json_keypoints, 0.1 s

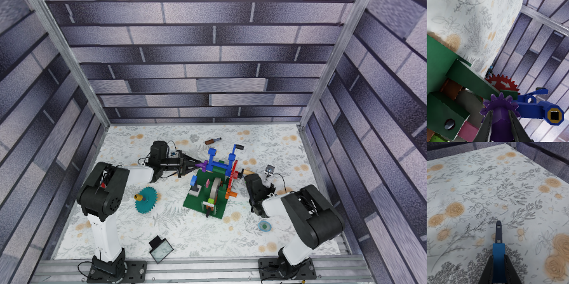R 341 -283 50, 75 -41 -52, -48 -88 0, 14. L 390 25 125, 16 -95 -26, 46 -16 87, 20. Camera -115 -36 903, 63 -1 -78, -2 -100 0
{"right": {"points": [250.9, -234.2, 112.9, 348.7, -268.5, 50.1, 332.4, -298.0, 50.0]}, "left": {"points": [370.7, 138.8, 156.5, 399.1, 21.3, 142.8, 380.6, 27.7, 108.0]}}

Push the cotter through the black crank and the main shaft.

{"right": {"points": [239.5, -230.2, 114.8, 331.1, -272.1, 48.7, 321.1, -289.5, 49.0]}, "left": {"points": [370.6, 138.6, 156.5, 394.6, 22.8, 134.0, 385.3, 26.0, 116.5]}}
